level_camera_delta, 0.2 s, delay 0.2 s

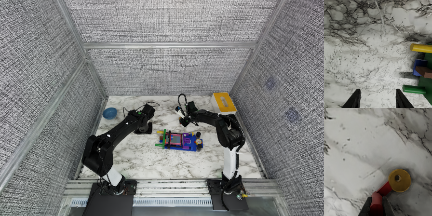R 142 867 581, -36 86 36, 70 0 71, 14. L -115 766 437, -1 97 25, 100 1 1, 43. Camera 897, -1 77 64, 100 1 0

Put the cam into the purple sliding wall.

R503477492496501498486 L500500500500500500501
